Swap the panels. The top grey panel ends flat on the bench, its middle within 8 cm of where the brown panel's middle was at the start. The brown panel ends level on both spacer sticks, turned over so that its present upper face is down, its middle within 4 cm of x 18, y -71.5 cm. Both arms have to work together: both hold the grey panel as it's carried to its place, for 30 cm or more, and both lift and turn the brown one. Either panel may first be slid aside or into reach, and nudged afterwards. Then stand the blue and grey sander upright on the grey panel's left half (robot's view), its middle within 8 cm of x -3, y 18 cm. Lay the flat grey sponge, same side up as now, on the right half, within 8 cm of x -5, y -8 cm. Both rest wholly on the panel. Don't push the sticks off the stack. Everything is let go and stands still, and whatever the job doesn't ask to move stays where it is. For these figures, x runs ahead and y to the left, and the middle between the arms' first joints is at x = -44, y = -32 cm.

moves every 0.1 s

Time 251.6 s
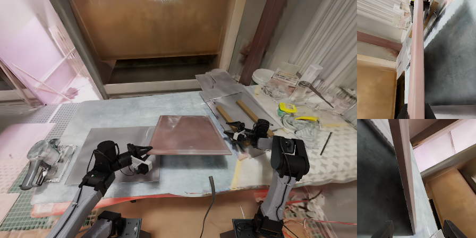C549 R564672385407504537516414549057 L465644334579528554500589453016

R495500500503496500500 L503482503510502499490
R494500500503496500500 L503482503510502499490
R485499499503493501500 L503482503510502499490
R477498499503490500500 L503482503510502499490
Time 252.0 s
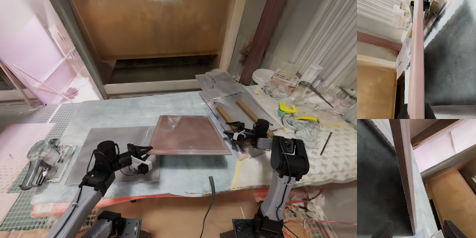C549 R563672385407504536515414549057 L465644334579528554500589453016

R469498498503488500500 L503482503510502499490
R467498498503487500500 L503482503510502499490
R468501497502488501500 L503482504510502499490
R470503497502489501500 L503482504510502499490
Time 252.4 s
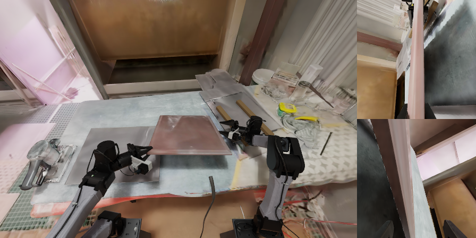C549 R554670385404504527510413548057 L466643334580528554500589454016

R470504498502489501500 L503483504510502499490
R469502499502489501500 L502484504510501499490
R478501499502491501460 L502484504510501499490
R487502499502493501460 L502485505509501499490
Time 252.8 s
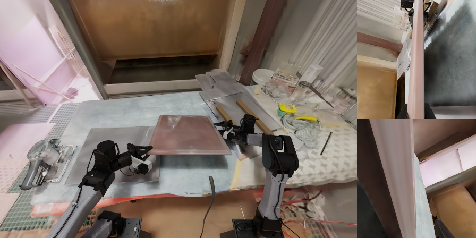C549 R546671384402504521507413550028 L466643334580528553501588453016

R494503499501495501463 L501484505509501499490
R496496501504496501483 L501486505511501500490
R496496501504496501485 L501486505511501500490
R496496501504496501485 L502486504511501500490
R496496501504496501485 L502486504511501501490
R496492499503496502490 L498504506503498502490
R496487497501496503490 L493522507496495504490
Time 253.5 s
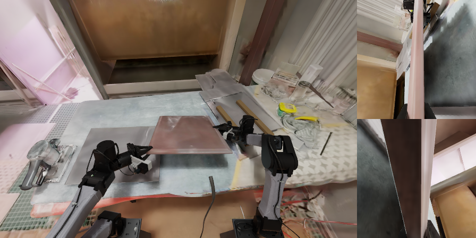C549 R546672384402504520507414551016 L466643334580527553501588453016

R495484496500496503490 L489539506489493506490
R495480494499496504490 L486556504482491508490
R495476493497496504490 L483570500476489510490
R495473492496495504490 L480584497470487512490
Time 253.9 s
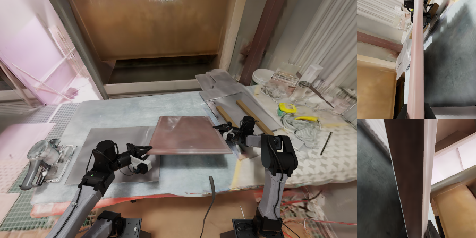C549 R546672384402503522508414551016 L465643334580527553501588453016

R495473493496495504490 L481583498470487512540
R495474493497494504490 L481583498470487512540
R495474493497494503490 L481582497470487512535
R496472495496494503490 L481587496468486511507
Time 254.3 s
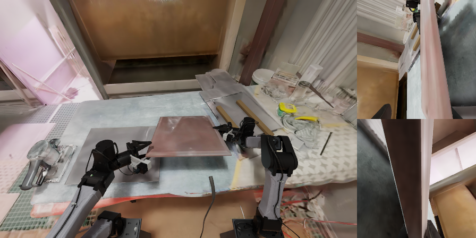C549 R546672383403503522509414550017 L465641334580526554501589455059

R496473496496494503490 L481588496468486511500
R496473496496494503490 L481589496467486511500
R496472496496494503490 L481589496467486511500
R496472496496494503490 L481589496467486511500
R496473496496494503490 L481589496467486511500
R496473496496494503490 L480589496467486511500
R496472496496494503490 L480588496467486511500
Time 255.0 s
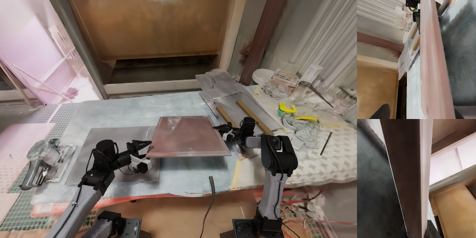C549 R546672383403503522509414550017 L465642335580527554501589454060

R496472496496494503490 L481585495469487511500
R496472496495494503490 L476573488471488509500
R496473496495494503490 L470565483472489507500
R496472496495494503490 L462552476475490505500
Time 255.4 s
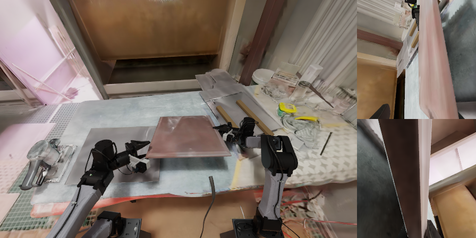C549 R546672383402503522509414550017 L462643335579528555502588453061

R496472496495494503490 L460538468478493503500
R496472496496494503490 L466525466483497502500
R496472496496494503490 L473516468486500500500
R496472496496494504490 L486533473480501499500
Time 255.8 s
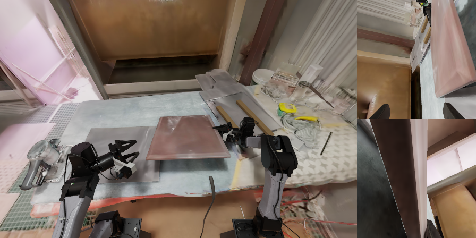C549 R545672383402503522508413549018 L451631329578520560500595468061

R496472496495494504490 L494552480472500498500
R497472496494494504490 L498562487468498497500
R497474496493494503490 L496562491467495497500
R497476497491495503490 L494560493468493498500
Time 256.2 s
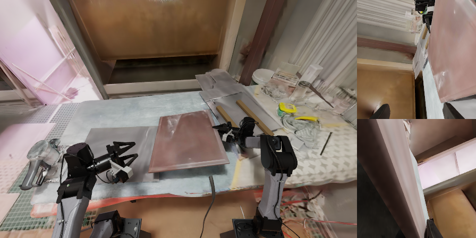C549 R545671382402502520508410544020 L452630326581519555498596470061

R497477497489495503490 L493559494468492498500
R497478498487496503490 L493559495468491498500
R498477498487496503490 L493559495468491498500
R498478499486496503490 L492559496467491498500
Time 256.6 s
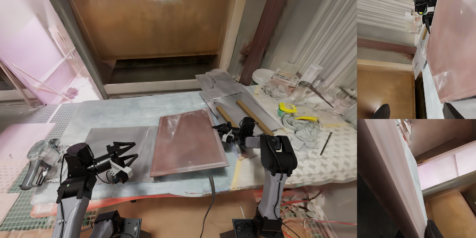C549 R544671382402502520507409542021 L452630326581519555498596471061

R498478499486496503490 L492560496467491497500
R497477499486496503490 L492559496467491498500
R497477499485496504490 L493559495468491498500
R498477499485496504490 L492560496467491498500
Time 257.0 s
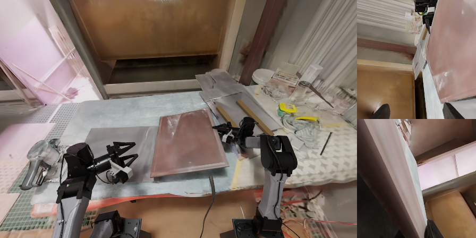C549 R544671382402501520507409541021 L452630326581519555498596470061

R498477499485496504490 L492560496467491498500
R498478499485496503490 L492560496467491498500
R498479499485496503490 L492559496468491498500
R498479499485496503490 L493559496468491498500
R498478499485496503490 L492559496468491498500
R498478499485496503490 L492560496468491498500
R498478499485496503490 L492560496468491498500
R498478499485496503490 L492560496468491498500
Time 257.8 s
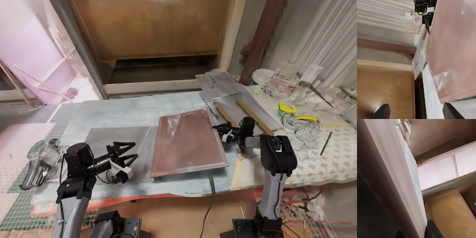C549 R544670382402501519507409541021 L452630326581519555498595470061

R498478499485496503490 L492560496468491498500
R498479499485497503490 L492560496467491498500
R498480498486497503490 L492560496467491498500
R499483496487497503490 L493558496469491498500
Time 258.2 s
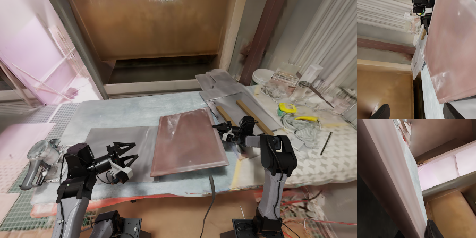C549 R544670383402501519507410543021 L452630326582520554498595469061

R499483496487497503490 L492556496470491498500
R499483496487497503490 L492556496470491498500
R499483496487497503490 L492556496470491498500
R499483496487497503490 L492556496470491498500
R499483496487497503490 L492556496470491498500
R499483496487497503490 L492556496470491498500
R499484496488497503490 L493553496471492498500
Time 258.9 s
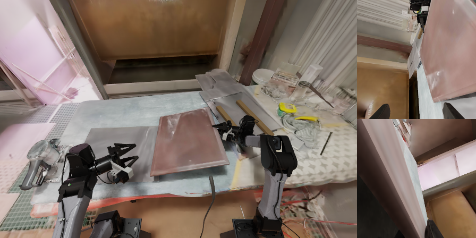C549 R544669383402501519507411545021 L451635326580523555499593463061

R499485496489497503490 L495544494475493499500
R499488496490498502490 L497531492480495499500
R500491496491498502490 L498525491484496499500
R500492496492498502490 L499524491484496499500
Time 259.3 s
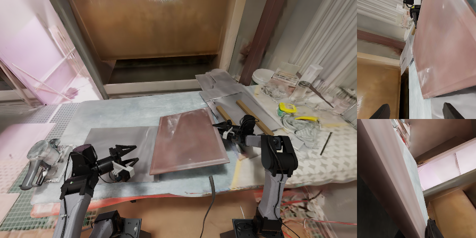C549 R544668383402501519508412547021 L451639327579527555500590457061

R500492496492497502490 L499523491485496499500
R499492495492497502490 L499523491485497499500
R499492495492497502490 L500523491485497498500
R499492495492497502490 L500522491485497498500
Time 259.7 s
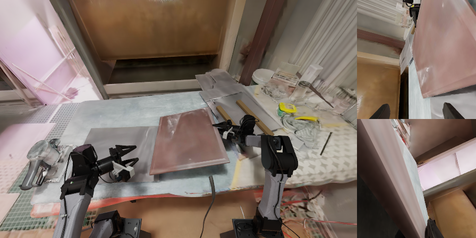C549 R544668383402501519508412547021 L450639327579527555500590456061

R499492495492497502490 L500522490485497498500
R500492496492497502490 L500521491485497498500
R500493496493498502490 L500521491485497498500
R500494496494498502490 L500521491485497498500
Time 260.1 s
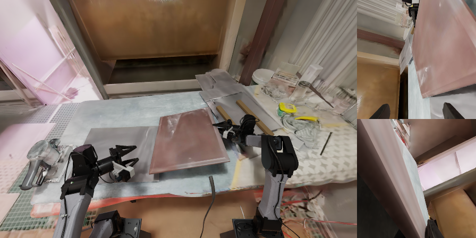C549 R544667383402501519509413549021 L450639327579527555500590456061

R499495495494497501490 L500521491485497498500
R499496495495497501490 L500521491485497498500
R499497495496497501490 L500520491485498498500
R499498495496497501490 L501517491487498498500
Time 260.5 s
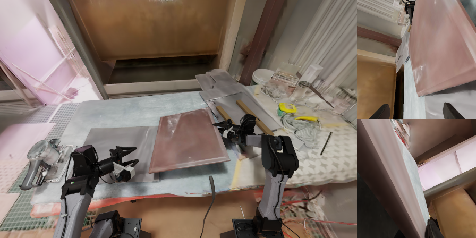C549 R544666383402501519509414550021 L450642327578530555501588452061

R499498495496497501490 L501513492490499498500
R500498495496497501490 L501510493492499498500
R500498495496497501490 L502509493492500498500
R500498495496497501490 L502508493492500498500
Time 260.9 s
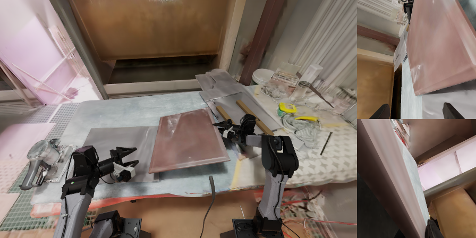C549 R544666383402501519509414550021 L450643327577531555501587450061

R499498495496497501490 L502508493492500498500
R499498495496497501490 L502508494493500498500
R499498495496497501490 L502507494493500499500
R499498495496497501490 L502507494493500499500
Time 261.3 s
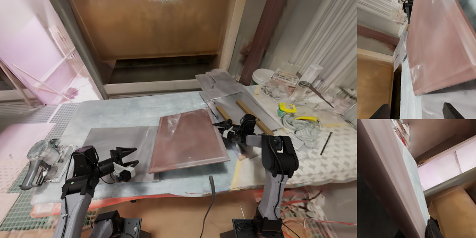C549 R544666383402501519509414550021 L450643327577531555501587450061

R499498495496497501490 L499529495494500497500
R499499495496497501490 L497549496495500496500
R500499496497497501490 L496565501497501496500
R500499496497497501490 L498558507502503496500
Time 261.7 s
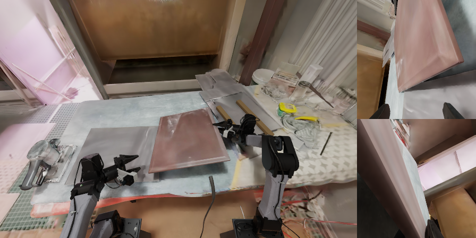C549 R544666383402501519509414550021 L448661326576534555504582443061

R500499496497497501490 L500538513507504497500
R499499495497497501490 L500527516508504497500
R499499495497497501490 L500516517510504497500
R499499495497497501490 L501513517510504496500
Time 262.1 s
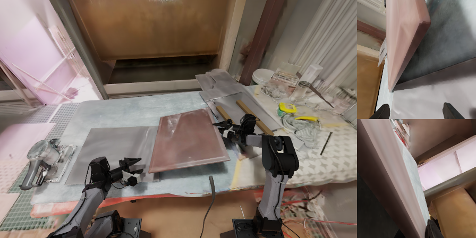C549 R544666383402501519509414550021 L448675330578532554505582443061

R499499496497497501490 L502513519509505496500
R499499496497497501490 L502511521508505495500
R500499496497497501490 L503509524509505495500
R500499496497497501490 L504508524508506495500
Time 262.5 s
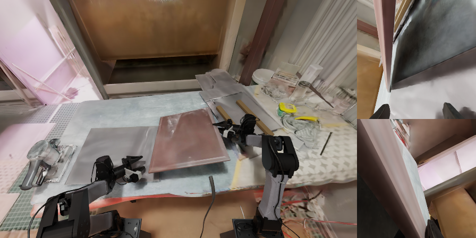C549 R544666383402501519509414550021 L447683337579528554508583445061

R500500496497497501490 L507507536508509494500
R499500495497497501490 L510504548509513493500
R499499495497497501490 L515497560511516492500
R500500500500500500490 L500500500500500500500
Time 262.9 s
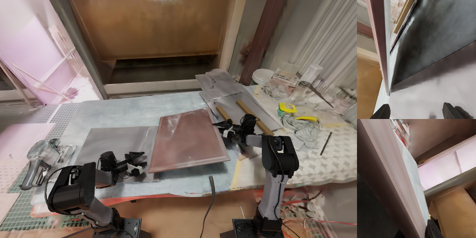C549 R544666383402501519509414550021 L448687349584522550509585448060

L500500500500500500500
L498502469494496501500
L498503473493497501500
L497503491495498500500
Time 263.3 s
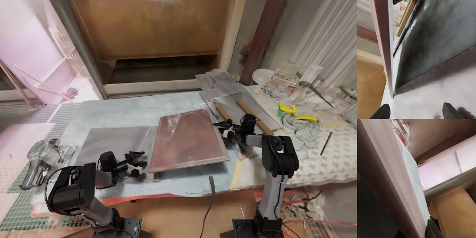C549 R544666383402501519509414550021 L448685345583521551509586450060

L499507495494499500500
L500507496494499500500
L500507496494500500500
L500506496495500500500
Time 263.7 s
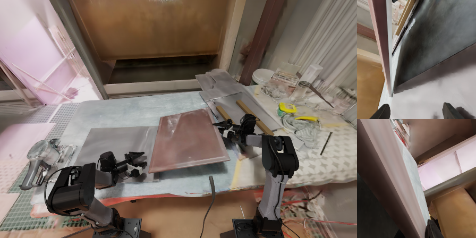C549 R544666383402501519509414550021 L447686345583522551509585448060

L500504496496500500500
L500503497497500500500
L500503497497500500500
L500503497497500500500
L500503497497500500500
L500503497497500500500
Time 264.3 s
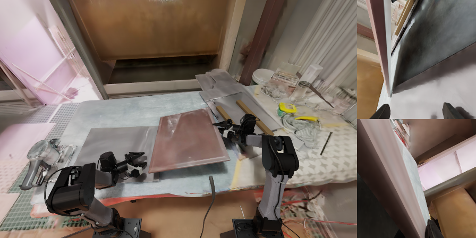C549 R544666383402501519509414550021 L447686344583523551509585448060

L500503497497500500500
L500502498
L500502499
hold
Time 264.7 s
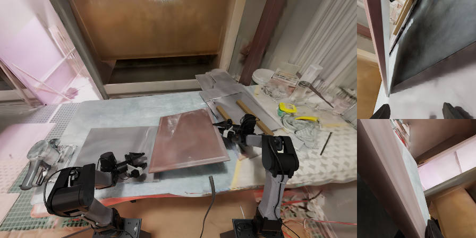C549 R544666383402501519509414550021 L448687344583524551509584446060

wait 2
L500490504504501500500
L500479508510503501500
L500471514514505501500
L501465520518507501500
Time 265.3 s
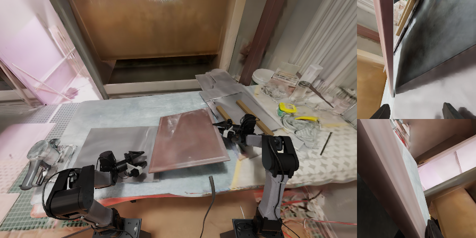C549 R544666383402501519509414550021 L447683346583522551508587451060

L503469527518510498500
L505474531517512496500
L512488532511515495500
L518495530507517495500
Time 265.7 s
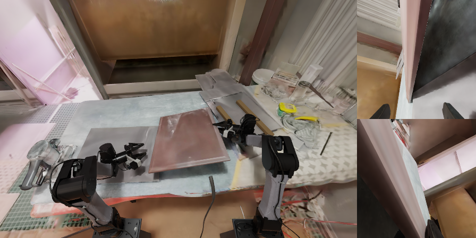C549 R544666383402501519509414550021 L447679356587514547507592461060

L525497525506517495500
L529499521504516494500
L532500515503513494500
L533498512503511495500
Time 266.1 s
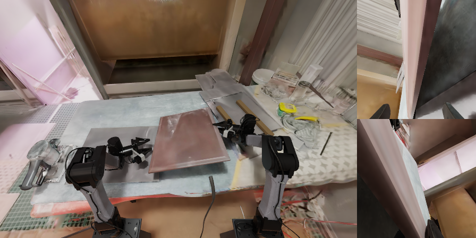C549 R544666383402501519509414550021 L455680363593509536506592462060

L532495508503509495500
L530494507503508496500
L527494506503507497500
L527494506502507497500
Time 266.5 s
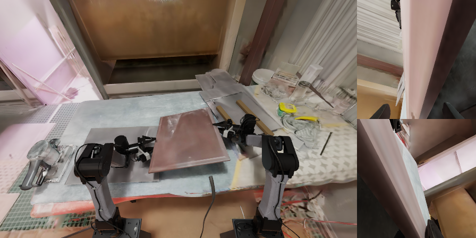C549 R544666383402501519509414550021 L464678364596505529506593463060

L519496505502505498500
L512500504501503498500
L508502503500501499460
L508502504500501499460
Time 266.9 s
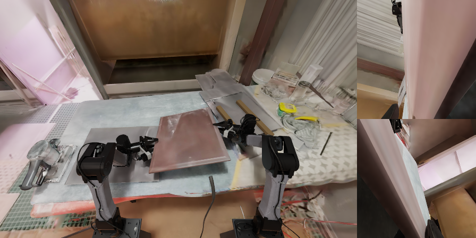C549 R545666383402501519509415551021 L466677364597504526506593464031

L508502503500501499460
L507500504501501499479
L507502504499501499482
L507503504499501499482
L507503504499501499482
L507503504
L507503504
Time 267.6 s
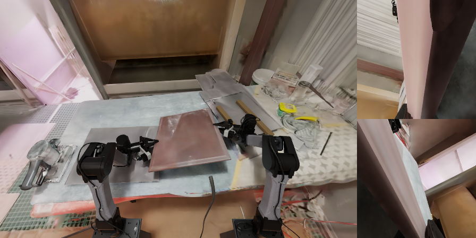C549 R545666383402501520510416553021 L466677364597503526506594465019

L506496505
L506488506498502499490
L504479507497502499490
R498500500 L503471508496503499490
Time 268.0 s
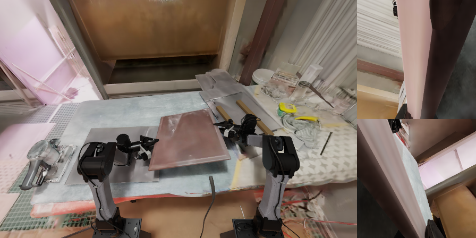C549 R546666384402501520510416554021 L466676365597503525506593464019

R497500499 L502461508496503499490
R496499499504499500490 L501454508496503499490
R495498498506499499490 L500450508497503499490
R494497498508498499490 L500447507499504499490
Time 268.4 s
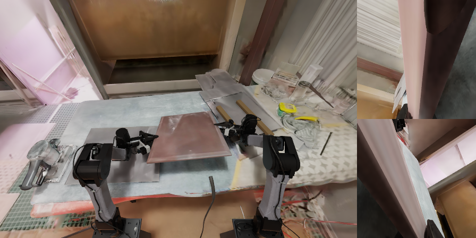C549 R547667384402502522512421560021 L466670368597505523506589456017

R494497497510498499490 L500445506502505500490
R493495497512498499490 L500443504504505500490
R493495498513498499490 L501450501506504500490
R493495498514498499490 L501457497509504500490
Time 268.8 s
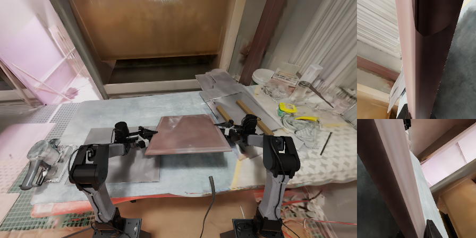C549 R547667384402502522512422562019 L466665371597507522506586449016

R493496498515498499490 L502461496510504499490
R493496498515498499490 L502461496511504499490
R493496498515498499490 L502461496511504499490
R493496498515498498490 L502462496511504499490
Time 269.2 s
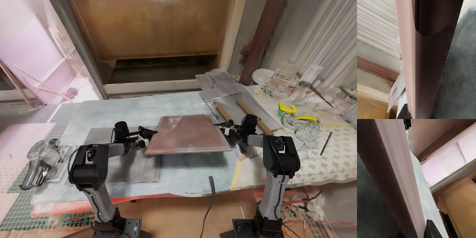C549 R547667384402502522512423562019 L466664371597507522506586449016

R493496498515498498490 L502462495511504499490
R493496498515498498490 L502462495511504499490
R493496498515498499490 L502462496511504499490
R493496498515498499490 L502462496511504499490
